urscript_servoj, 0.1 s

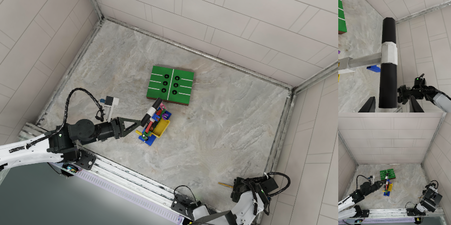R joints -41 84 39 -43 1 41, 160 -453 24, 0 -5 -100, 99 12 0, 37. L joints -50 52 41 -5 -4 -70, 225 43 285, 65 -70 -28, -10 -44 89, 37. Camera 128 -128 1012, 24 10 -97, 40 -92 0
servoj([-0.7181, 1.4622, 0.6856, -0.7498, 0.0159, 0.7241]) # right
rq_move(155) # right
servoj([-0.8733, 0.9127, 0.7112, -0.0789, -0.0663, -1.2131]) # left
rq_move(158) # left

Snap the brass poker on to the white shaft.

servoj([-0.7129, 1.4800, 0.6819, -0.7245, 0.0161, 0.7297]) # right
rq_move(154) # right
rq_move(154) # left
